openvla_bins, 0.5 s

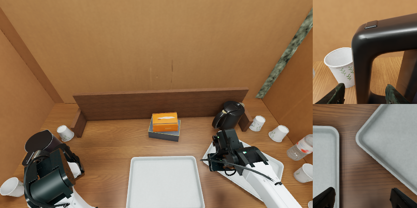R 266 261 665, 1 42 91, 100 -4 0, 54. L -549 297 697, -98 18 11, -4 -66 75, 39. Camera 820, -2 -69 -73

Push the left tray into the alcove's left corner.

128 128 128 128 128 128 156 137 125 125 129 127 128 116
